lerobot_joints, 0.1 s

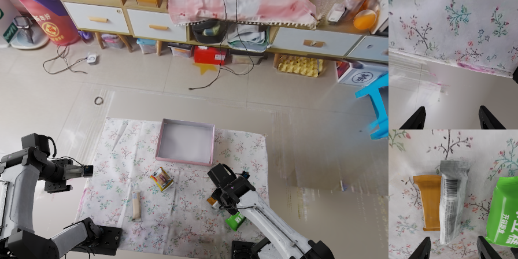R joints 39 81 50 -59 0 75, 171 -170 65, 0 0 -100, -58 -81 0, 55. L joints 29 76 59 -74 0 105, 180 410 124, -1 0 -100, -97 -24 0, 62. Camera 70 -48 920, 41 3 -91, 10 -99 2
{"right_j1.pos": 39.4, "right_j2.pos": 81.4, "right_j3.pos": 50.2, "right_j4.pos": -58.8, "right_j5.pos": 0.3, "right_j6.pos": 75.0, "right_grip.pos": 58, "left_j1.pos": 28.9, "left_j2.pos": 75.8, "left_j3.pos": 59.3, "left_j4.pos": -73.8, "left_j5.pos": -0.2, "left_j6.pos": 104.5, "left_grip.pos": 66}

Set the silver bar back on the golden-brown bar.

{"right_j1.pos": 38.6, "right_j2.pos": 83.0, "right_j3.pos": 49.6, "right_j4.pos": -57.0, "right_j5.pos": 0.0, "right_j6.pos": 76.3, "right_grip.pos": 49, "left_j1.pos": 28.9, "left_j2.pos": 75.8, "left_j3.pos": 59.3, "left_j4.pos": -73.8, "left_j5.pos": -0.2, "left_j6.pos": 104.5, "left_grip.pos": 67}
